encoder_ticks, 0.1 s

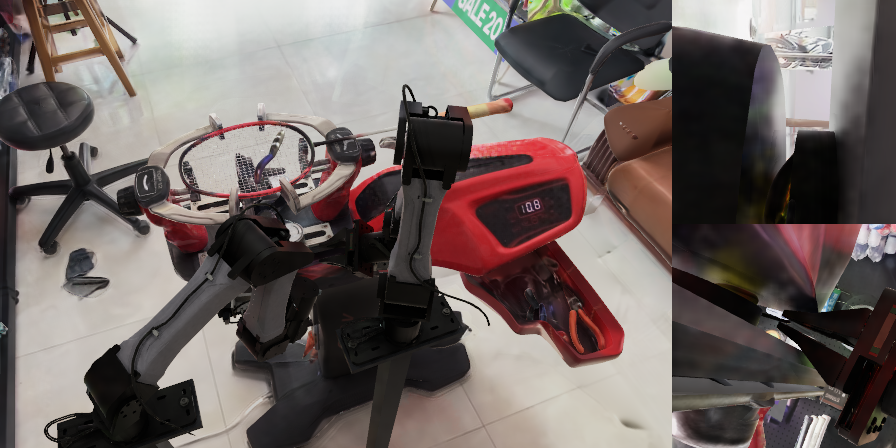R joints -29 99 13 6 -62 76, 213 -170 913, 49 74 -45, -86 36 -36, 28. L joints -68 158 51 82 -74 -115, 286 -40 840, 99 11 -11, 11 1 99, 8. Camera -367 23 1752, 59 -22 -77, -35 -94 0
1720,3174,2191,2113,1344,2912,28,1275,3846,2625,2983,1204,744,8

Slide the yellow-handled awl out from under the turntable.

1720,3174,2191,2113,1344,2912,27,1275,3843,2624,2965,1199,736,0
